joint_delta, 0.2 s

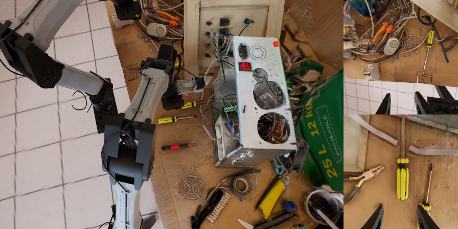R joints 61 127 102 -58 16 64, 259 148 57, 30 -3 -95, -7 -100 1, 47. L joints 40 68 77 -75 0 42, 195 392 250, 32 26 -91, 1 -96 -27, 35. Camera 146 -170 817, 10 34 -94, 96 -28 0

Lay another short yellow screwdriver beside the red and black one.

R495502491513498498501 L500500500500500500499
